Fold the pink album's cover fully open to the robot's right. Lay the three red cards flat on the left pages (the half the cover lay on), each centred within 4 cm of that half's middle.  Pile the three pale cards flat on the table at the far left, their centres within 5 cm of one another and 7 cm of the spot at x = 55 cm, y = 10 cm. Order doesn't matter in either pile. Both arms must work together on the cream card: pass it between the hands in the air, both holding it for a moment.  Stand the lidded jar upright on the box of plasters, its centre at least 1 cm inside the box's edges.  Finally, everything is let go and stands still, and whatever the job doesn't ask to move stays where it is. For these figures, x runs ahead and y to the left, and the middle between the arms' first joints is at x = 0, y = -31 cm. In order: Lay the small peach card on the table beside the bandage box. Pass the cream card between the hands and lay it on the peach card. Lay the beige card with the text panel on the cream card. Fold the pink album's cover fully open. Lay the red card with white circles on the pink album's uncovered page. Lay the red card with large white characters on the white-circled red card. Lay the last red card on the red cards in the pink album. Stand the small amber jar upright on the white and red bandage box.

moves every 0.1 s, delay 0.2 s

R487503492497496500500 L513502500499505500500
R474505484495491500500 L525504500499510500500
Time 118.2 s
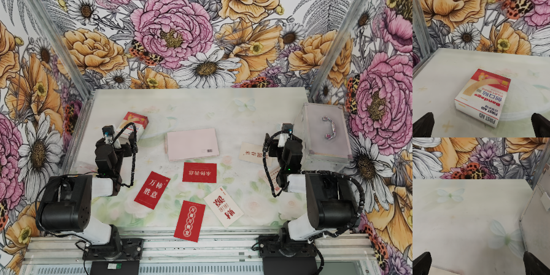C557 R573713392505530595600499496096 L413708390491522597599495511095

R464507477493488500500 L536505501498515500500
R461507473492487499500 L541507501497518500500
R461511472491486499500 L542509500497518500500
R462514471490486498500 L543508501497519501500
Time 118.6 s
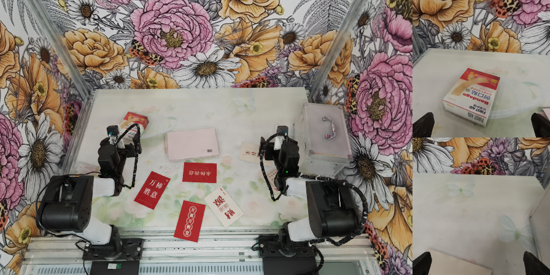C557 R566713387498534594600499503096 L420709390499523597600494503095

R464516468489486498500 L544507502498519501500
R465515466489486497500 L543504503498519501500
R467515464489487497500 L543503503499519501500
R469516462490487496500 L543503503499519501500
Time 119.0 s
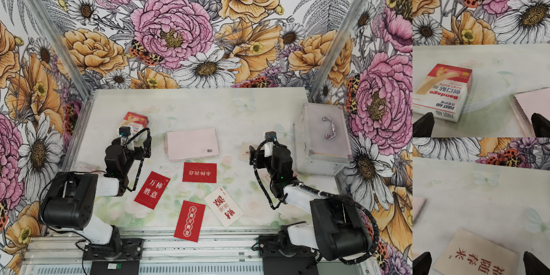C557 R554715379484540590598499517096 L432712390516527595599494485095

R472517460489488496500 L544504502498519501500
R475518459489489496500 L544505501498519501500
R479516458490490496500 L543504501498519501500
R482517457490492495500 L543506500498519502500
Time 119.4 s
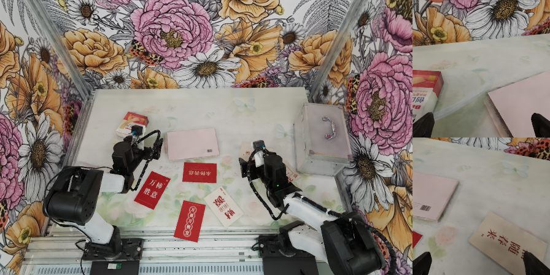C557 R542717368471547583594499533096 L444713390532528590595493468095

R485518456490493495500 L543506500498519502500
R488517456490494495500 L543506499498520502500
R492518455490495495500 L543506499498520502500
R493518455491495494500 L543507499498520502500
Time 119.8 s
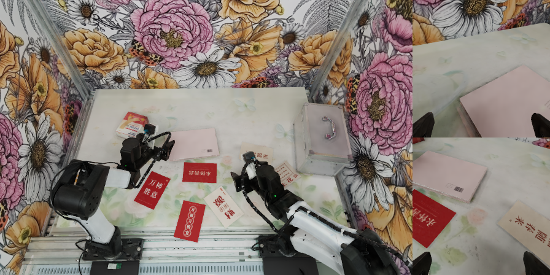C557 R533718357462552577589498545096 L455715391546530584589493454095

R495518455491496494500 L543507498498520502500
R496518456491496493500 L543508497498520502500
R498517458492498493500 L543507496498520502500
R499516460493498493500 L543508496498520502500
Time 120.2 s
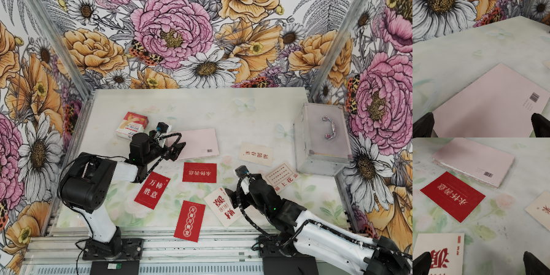C557 R525720340453557568582499557096 L469717391561533572578494437095

R498514461494499493500 L544508496498520502500
R498509465495500495500 L542509496498520502500
R499513475497502497500 L544510495498521502500
R501519485498505498500 L546510494497522503500
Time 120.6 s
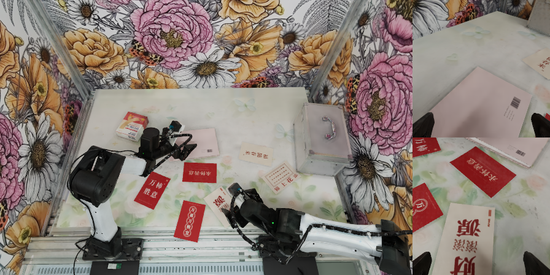C557 R521725324450565558574498567096 L482718392573534560565494424095

R502520493499506499500 L541510493497520502500
R503525498500505500500 L541510492497520503500
R501525502501504503500 L542512492497521503500
R499520504502504505500 L538512493497519503500
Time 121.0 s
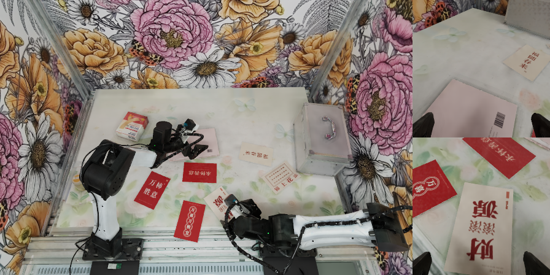C557 R521732317453570554573496568096 L495719392582536545550494414095

R496509503502503505500 L540513491497521503500
R492497503502502506500 L541514490497522503500
R492492503502502506500 L537513491497520503500
R496495503501502504500 L538513489497521503500
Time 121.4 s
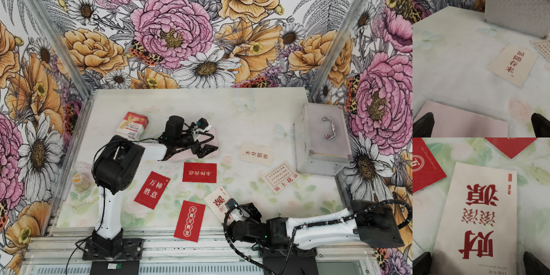C557 R522740317455571555574495567096 L508721393588538530534495406095

R499496503501502503500 L539514487496522504500
R499497502501502502500 L535513489496520504500
R500498502 L537515487496520504500
R501499502 L537518485495522504500
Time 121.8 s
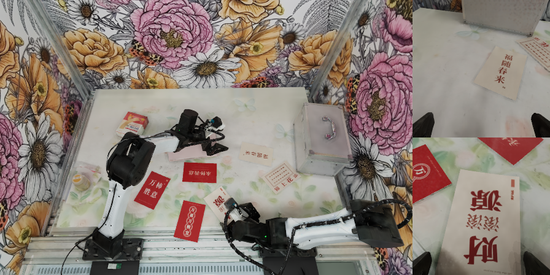C557 R521739317453569555575497567096 L520722393591540514517496401095

L533517487495520504500
L532520485495520504500
L527521483494518505500
L526520484494517504500
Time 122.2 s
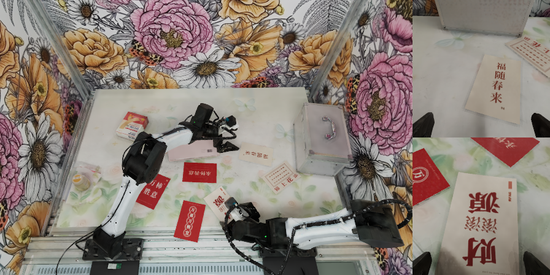C557 R521738318453568557575497566096 L532724394591541500501498400095

L519520483493515504500
L511522482493511504500
L504523483493508504500
L502523484493506503500
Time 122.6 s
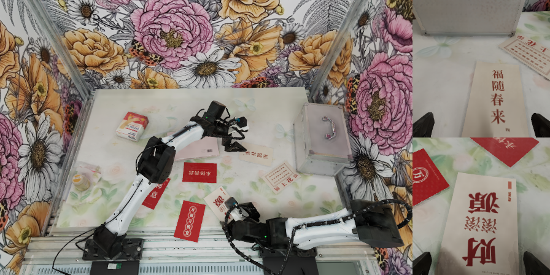C557 R521738318453568557576497565096 L543727394589544487486498401095

L503519488495505501500
L504516489496505500500
L505514489496505500500
L506512490497505499500
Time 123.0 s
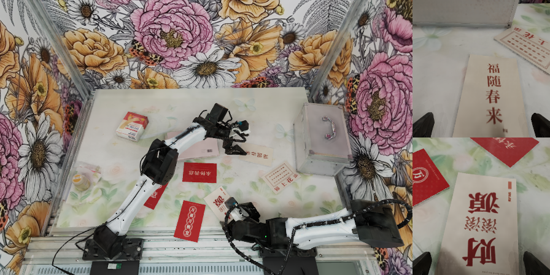C557 R521738318453568557576497565096 L543732392587547483483495402095

L505512490496505499500
L503511489496504499500
L502509490496504500500
L501507490496503500500
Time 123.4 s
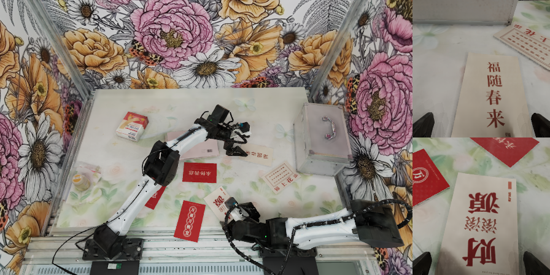C557 R521738318453568557576497565096 L545734392587546482482495402095

L501506490496503500500
L501506491497503499500
L501506491496503499500
L501506491497503500500
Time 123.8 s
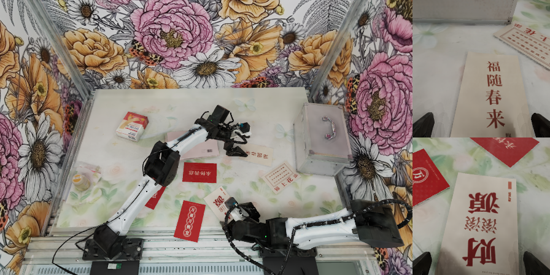C557 R521738318453568557576497565096 L545735391586547481482495402095

L501505494498502500500
L500506496
L499504498
hold
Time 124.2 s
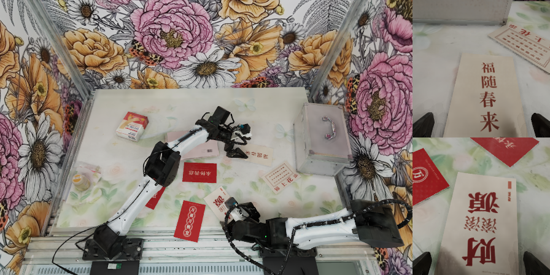C557 R521738318454568557576497565096 L545736389586546478479493402095

hold
hold
hold
hold
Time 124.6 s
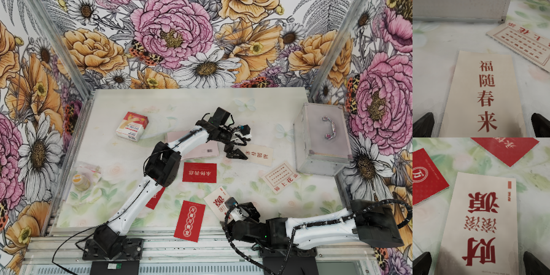C557 R521738318454568557576497565096 L545736389586546478479492403095

L500498501
L500497502
L500497502
L501497502
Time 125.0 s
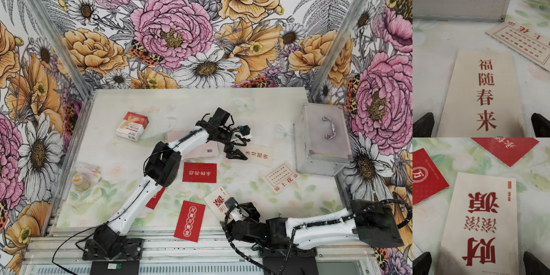C557 R521738318454568557576497565096 L545737389586546477479492403095

L501497501
L501497501
L501497501
L501497501
L501497501
L500497502
R499500498 L497497502
R497500497499500501500 L494497503
R498502497499500500500 L495504500
R500502498499500499500 L495511498499501501500
R502506499499500497500 L496507497
R505510499499500494500 L496503497
R505509500499500495500 L496502495
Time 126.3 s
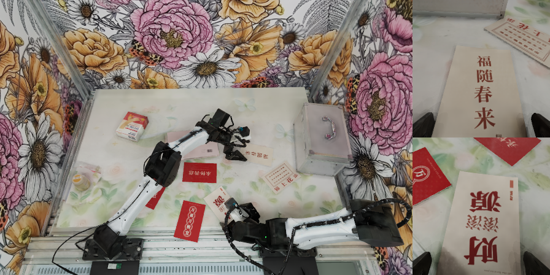C557 R521739317453568556575497566096 L545739388586546477478491403095

R503504501 L495502493
R503501502 L495501492
R505502502 L495501492497499502500
R506502503 L496501494497498502500
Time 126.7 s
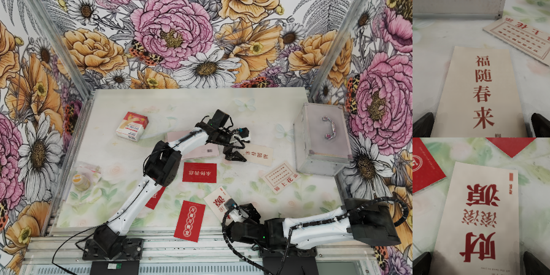C557 R522741317457571556575494566096 L545739388586545477477494403095

R506503502 L496501495497498502500
R506504501 L496502496499499502500
R504504500 L496504497500499502500
R504507498497501499500 L496506497502500502500
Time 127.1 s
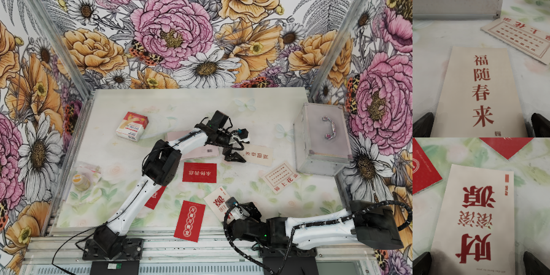C557 R523740318456570556576495565096 L544739387587544477477495403095

R504509498495503501500 L496508497503500502500
R504510497493505502500 L495507498502499503500
R504510496492506504500 L495506498501499503500
R504509496493505503500 L495506498499498504500
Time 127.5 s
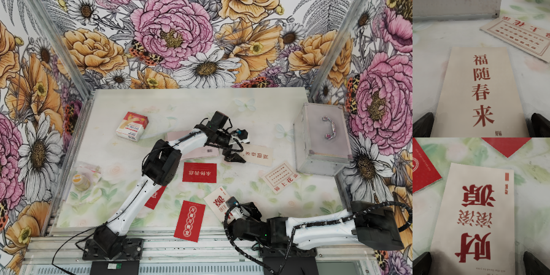C557 R523741318456571555576497565096 L544740387587544477476499403095

R504508497495503501500 L495506498499498504500
R503507497496501500500 L495506498498498504500
R503506497 L495506498498498504500
R503506497 L496506498498498504500
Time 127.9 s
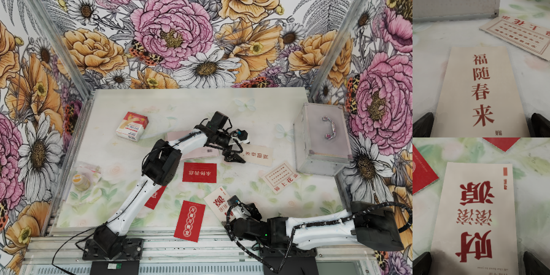C557 R523741318456572554579503561096 L544740387587544478475500403095

R504506497 L497505498499498503500
R504506498 L497505499499498503500
R504506498 L498505500
R504506498 L499504501
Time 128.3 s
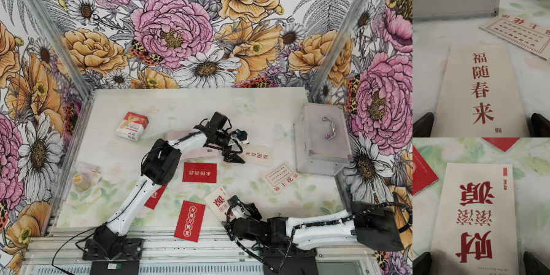C557 R523741318455571554579504561096 L543740386587545479476500403095

R505506497498500497500 L499504500
R505506497498500497500 L499504500
R505506497498500497500 L499504500
R505506497498500497500 L499504500
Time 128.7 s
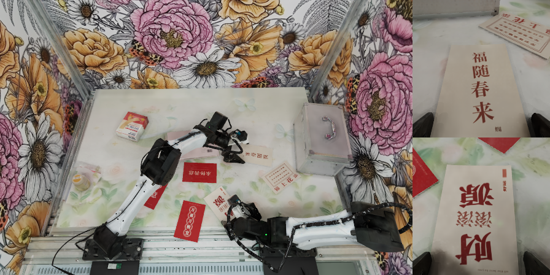C557 R523741318455571554580505560096 L543740386587545479476500403095

R505506497498500497500 L499503500
R505506497499500497500 L499503500
R505506497499500497500 L500503500
R505506497498500497500 L499503500
R506506497498500497500 L499503500
R506506497498500497500 L499503500
R506506497498499497500 L500503500
R503497499499500498500 L500503500499500501495
R500489499500500500500 L500503500499500501495
R499485499 L499504500499500500494
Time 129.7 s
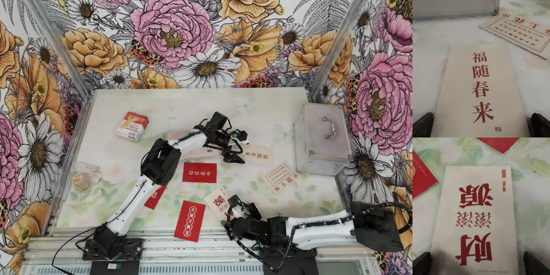C557 R523741318455571554580505560096 L543740386587545479476500403094

R499483500 L500504499499501500494
R497484502 L500504498499501499494
R494484503503500502500 L500504498499501499495
R487488501504501507500 L501504499499501499507
